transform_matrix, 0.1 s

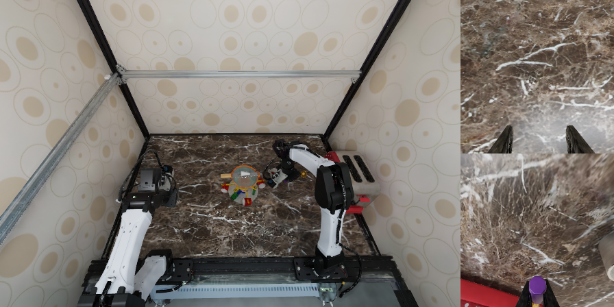R 379 -244 62, -1 -26 -97, 87 48 -14, 12. L 244 295 174, 53 -7 -85, -14 -99 0, 50. Camera -120 66 885, 63 -2 -77, -2 -100 1
right matrix: -0.498 0.867 -0.011 0.379 0.839 0.479 -0.258 -0.244 -0.219 -0.138 -0.966 0.062; gripper: 0.012
left matrix: 0.839 -0.138 0.526 0.244 -0.117 -0.990 -0.073 0.295 0.531 0.000 -0.847 0.174; gripper: 0.050

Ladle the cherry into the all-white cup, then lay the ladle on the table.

right matrix: -0.545 0.838 -0.026 0.378 0.773 0.491 -0.401 -0.249 -0.323 -0.239 -0.916 0.054; gripper: 0.005
left matrix: 0.838 -0.137 0.527 0.244 -0.116 -0.991 -0.074 0.295 0.532 0.001 -0.846 0.174
